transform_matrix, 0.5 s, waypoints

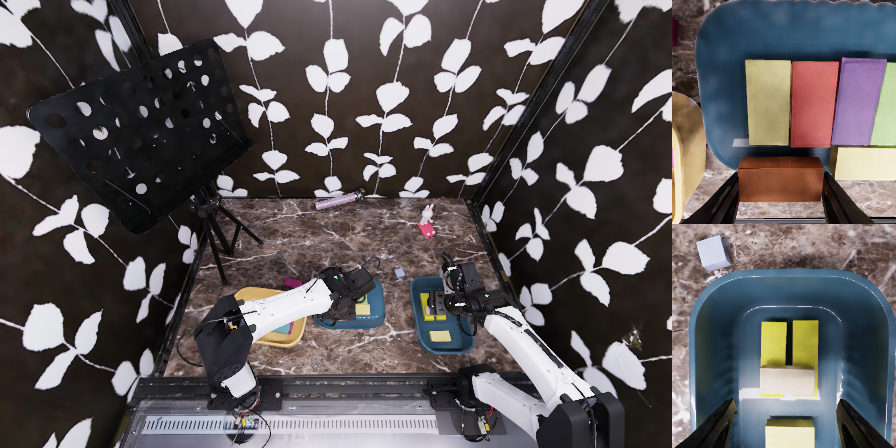R 229 -268 93, 38 3 -92, 0 -100 -4, 73. L 202 56 94, 20 0 -98, -1 -100 0, 61. Camera -101 71 899, 62 -2 -78, -1 -100 2
right matrix: 0.923 -0.003 0.385 0.229 -0.017 -0.999 0.032 -0.268 0.384 -0.036 -0.922 0.093; gripper: 0.073
left matrix: 0.979 -0.006 0.204 0.202 -0.006 -1.000 0.002 0.056 0.204 -0.003 -0.979 0.094; gripper: 0.061

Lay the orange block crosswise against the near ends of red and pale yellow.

right matrix: 0.973 -0.007 0.229 0.229 -0.009 -1.000 0.006 -0.268 0.229 -0.008 -0.973 0.041; gripper: 0.074
left matrix: 0.982 -0.006 0.188 0.210 -0.003 -1.000 -0.016 0.053 0.188 0.015 -0.982 0.088; gripper: 0.051
